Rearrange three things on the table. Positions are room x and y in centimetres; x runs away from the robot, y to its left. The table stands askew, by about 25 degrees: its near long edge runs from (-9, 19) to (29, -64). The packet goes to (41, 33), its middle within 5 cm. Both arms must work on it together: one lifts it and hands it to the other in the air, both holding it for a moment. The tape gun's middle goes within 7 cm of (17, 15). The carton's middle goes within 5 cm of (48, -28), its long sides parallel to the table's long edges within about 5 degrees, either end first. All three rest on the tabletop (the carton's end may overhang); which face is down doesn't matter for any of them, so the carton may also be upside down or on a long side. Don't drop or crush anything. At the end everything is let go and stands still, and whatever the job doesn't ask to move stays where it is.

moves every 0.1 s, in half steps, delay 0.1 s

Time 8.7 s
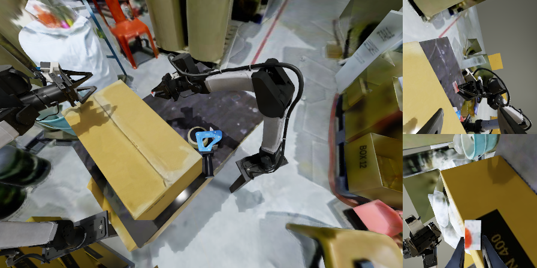C561 R449621368404529502528594482019 L415597355573512568526404490059

R518378437519450553500 L638530502465554447494
R530388437520456543500 L615526498465542463494
R532412445514466528500 L577508501476526478494
R532422454512474520500 L553486504487516486494
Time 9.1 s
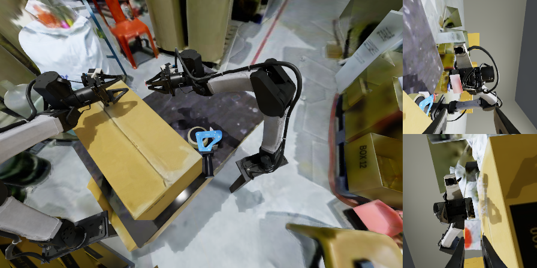C561 R449609362401506485507600495019 L435604356587502549502400501050

R526432464508482514500 L528474504498510492494
R521440473508488511500 L515474501503506495500
R519446478506492510500 L511480501502506496500
R517448482506494510500 L512482499502506496500
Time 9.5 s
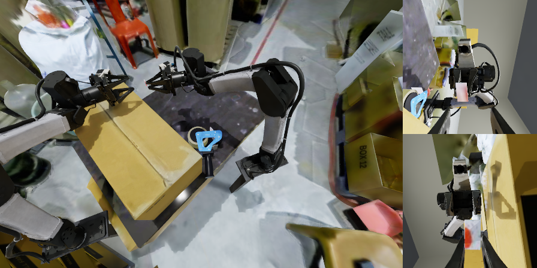C561 R450607360402504480505600496019 L437603357588501547499400503045

R517450482506494510500 L512482499504506497500
R516450484507494508500 L510482499504506497500
R514456487507496508500 L508486498
R509472491504496505500 L505492498
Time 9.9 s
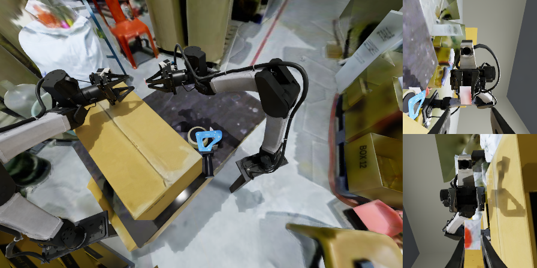C561 R452602358403501478501600498019 L438601357589500546498400503045

R504490497 L503496499
hold
hold
hold
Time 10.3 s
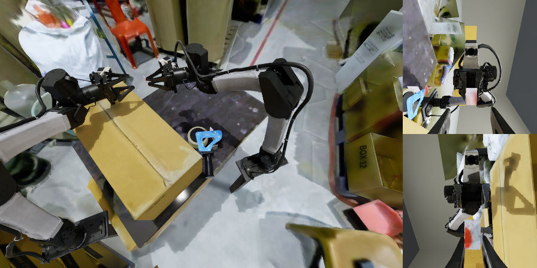C561 R453600358403500477500600499019 L439601356589499545498400503045

hold
hold
hold
R498498504
R498498504
R497498501
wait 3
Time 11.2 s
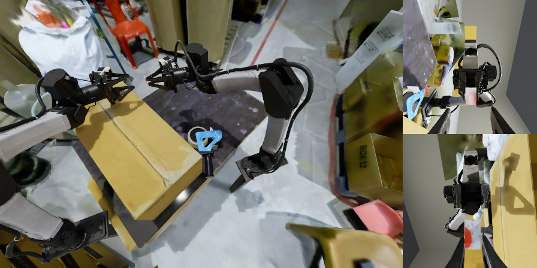C561 R453600358403500477500600499019 L439601356589499545498400502045

hold
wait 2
L512500504
L523498508
L545496513
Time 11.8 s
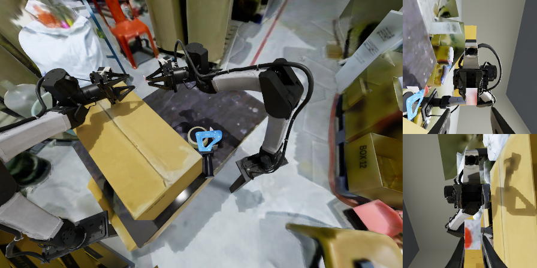C561 R453600358403500477500600499019 L440600357590499544498400502045

L556498519
L552500521497494501500
L542502523497492501500
L524502520497492501500
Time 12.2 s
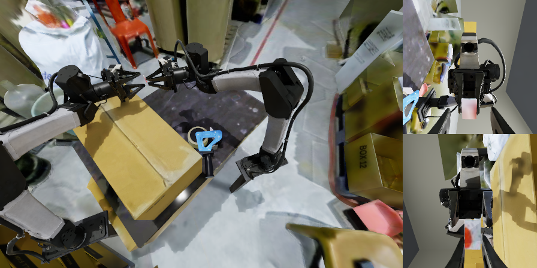C561 R453600358403500477500600499019 L451600358591499542498400502045

L514502517499492502500
L504504514499492502500
L501504512499494502500
L498506508499494502495
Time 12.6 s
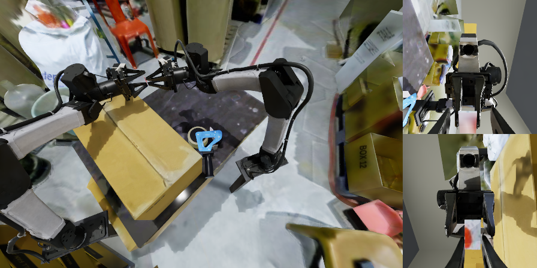C561 R453600358403500477500600499019 L453599359590499543498400502045

L496506507499496502495
L497506505499496502494
L497506505499496502494
L498504504500496500494
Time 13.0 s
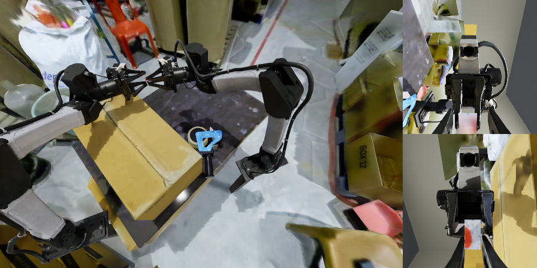C561 R453600358403500477500600499019 L453600360590500544498400503036

L499504502502498501494
L500504500502500501494
L500504500502500501494
L500504500500500500494
